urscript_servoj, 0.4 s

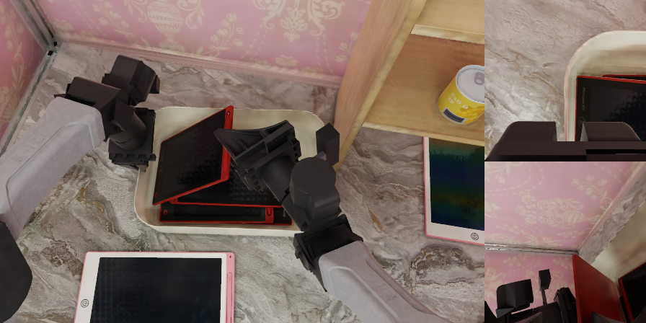R joints 33 121 75 38 -10 80, 465 80 178, 72 68 -14, 0 -20 -98, 58. L joints -8 127 107 -57 -4 -17, 440 242 64, 24 4 -97, 16 -99 0, 2. Camera 165 -6 775, 42 8 -91, 19 -98 1
servoj([0.5781, 2.1083, 1.3104, 0.6587, -0.1727, 1.3956]) # right
rq_move(54) # right
servoj([-0.1393, 2.2091, 1.8743, -0.9992, -0.0726, -0.2981]) # left
rq_move(247) # left

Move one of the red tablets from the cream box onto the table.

servoj([0.5769, 2.1319, 1.3589, 0.5899, -0.2144, 1.3038]) # right
rq_move(83) # right
servoj([-0.1393, 2.2069, 1.8709, -0.9990, -0.0725, -0.2996]) # left
rq_move(255) # left
